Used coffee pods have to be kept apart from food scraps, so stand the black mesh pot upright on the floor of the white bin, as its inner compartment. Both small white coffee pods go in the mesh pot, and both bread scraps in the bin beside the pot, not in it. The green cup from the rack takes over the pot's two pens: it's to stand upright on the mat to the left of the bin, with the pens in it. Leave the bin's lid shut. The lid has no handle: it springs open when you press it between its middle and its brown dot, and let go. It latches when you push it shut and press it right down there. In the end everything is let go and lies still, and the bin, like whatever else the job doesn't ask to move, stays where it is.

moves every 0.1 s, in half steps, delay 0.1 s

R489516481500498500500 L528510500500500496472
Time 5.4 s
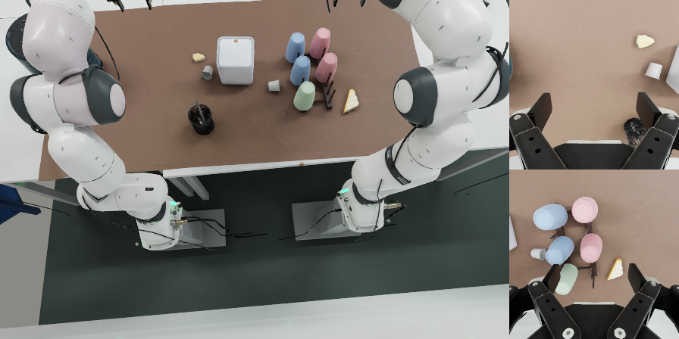C573 R578697454497600499600503501087e601633337 L403698453499600499600501508088e402639335

R477532462500496500500 L556522500501502492472
R479530462 L556522502501502492474
R472536446502496500500 L570528501501502490489
R469536432504496500500 L578528502501500488500
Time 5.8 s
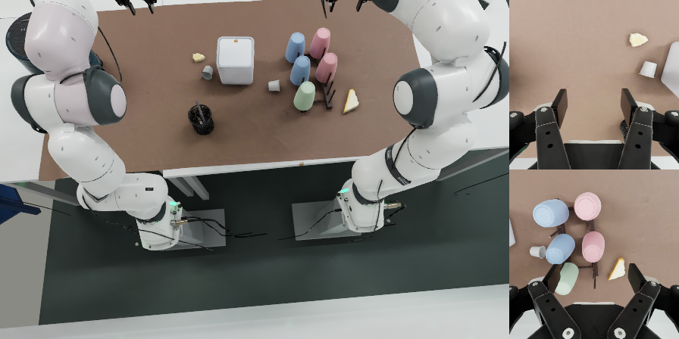C573 R575702451498600497600502504087e601633335 L409701453502600498600498505060e403639335

R466542419504496498500 L590532501501498486500
R473530430 L570524501501496488500
R473532428506498500500 L574526500501498488500
R473536428506498500500 L580528502501498488500
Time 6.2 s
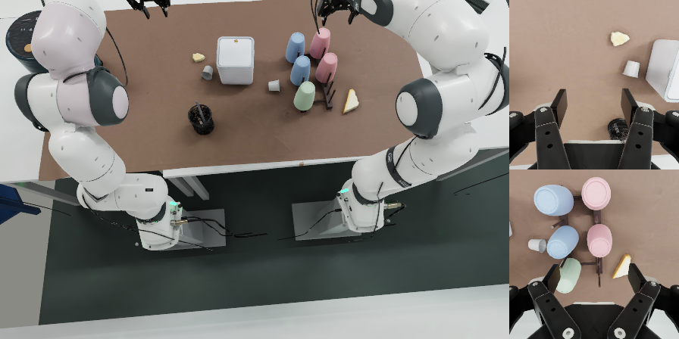C573 R569709443499600497600502507087e601632329 L420705453507600498600493504060e404639335

R470544422506496500500 L592532501501498486500
R475536430 L578526500501498488500
R471538428504498500500 L580528500499498488500
R469538426504498502500 L582528502499498486500
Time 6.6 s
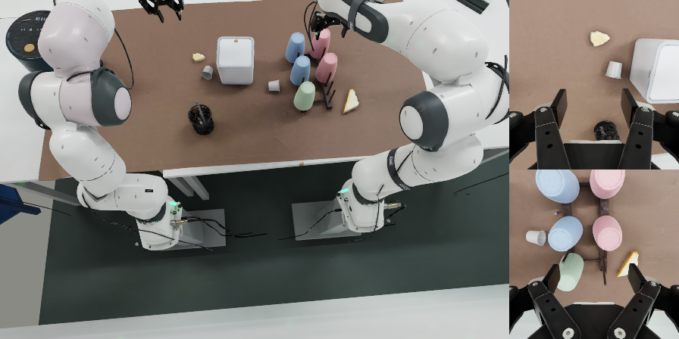C573 R565716434500600498599500511087e601631323 L431710453513599498599487502060e406640336

R466544421504498502500 L592532503501498484500
R471534432 L576528502501496488500
R471534430504498502500 L578528500501496488500
R469534428504498504500 L582528500501496486500
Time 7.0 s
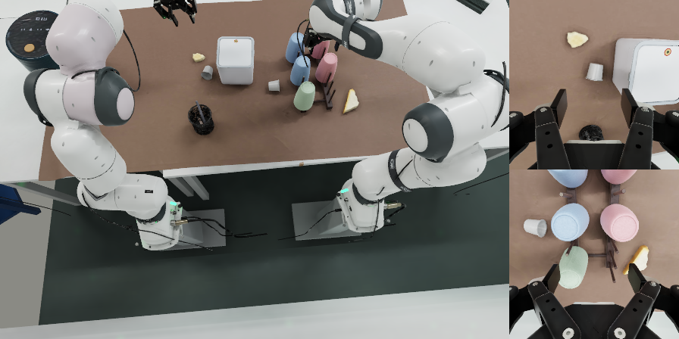C573 R560723426501600498599499514087e602631318 L442714454518598498598482501060e407641337

R464540423506498504500 L592530501501498484500
R471532436506500504500 L576526500499498488500
R475528438504500502500 L578528500499498488500
R478524442 L584528502499498486500
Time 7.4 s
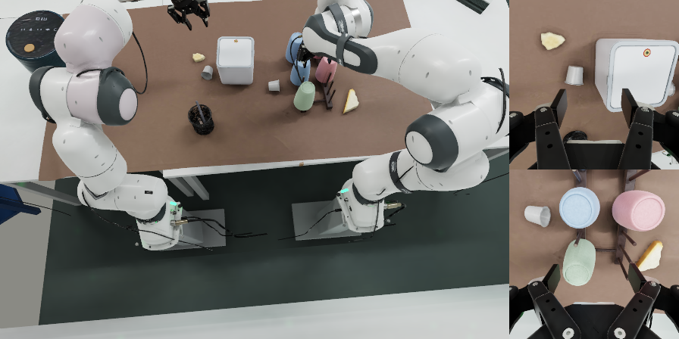C573 R555729418502600498599499517087e602631314 L454719454524597498597476500060e409641339

R474526442504500504500 L594530503501498486500
R479518452504500504500 L578524502501496488500
R481516454504500504500 L580526502499496488500
R483514455504502504500 L584526500499498486500
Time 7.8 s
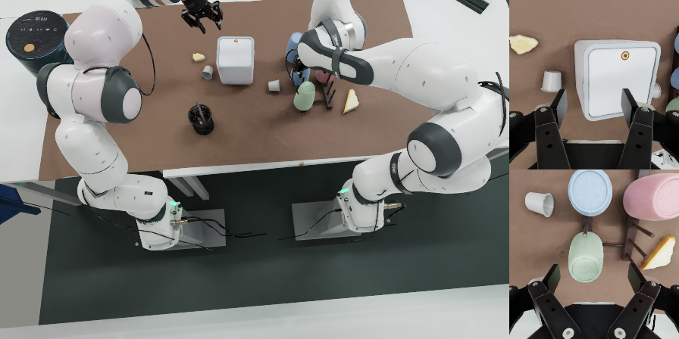C573 R552734412502600498598498519087e602631311 L465723454530596498596470499060e411643341

R481516454506502504500 L590528503499498484500
R487510463506502504500 L570522501501498488500
R492502471504504504500 L566522503501498490500
R497494480504504504500 L560518502501496490500
